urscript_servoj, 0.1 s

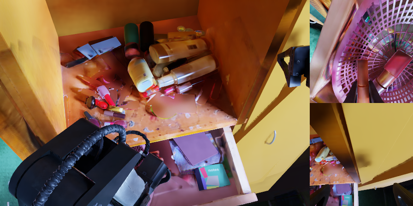R joints -18 52 65 -49 -17 -10, 273 -272 302, 83 2 -56, 1 -100 -3, 94. L joints -45 107 26 -3 -29 -74, 214 134 -83, 41 28 -87, 52 -85 -3, 18. Camera -59 75 705, 56 -10 -82, -18 -98 0
servoj([-0.3214, 0.9050, 1.1416, -0.8590, -0.2885, -0.1691]) # right
rq_move(0) # right
servoj([-0.7773, 1.8699, 0.4600, -0.0527, -0.5102, -1.2935]) # left
rq_move(207) # left

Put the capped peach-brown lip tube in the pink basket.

servoj([-0.7803, 1.9001, 0.4662, 0.0067, -0.4935, -1.2679]) # left
rq_move(164) # left
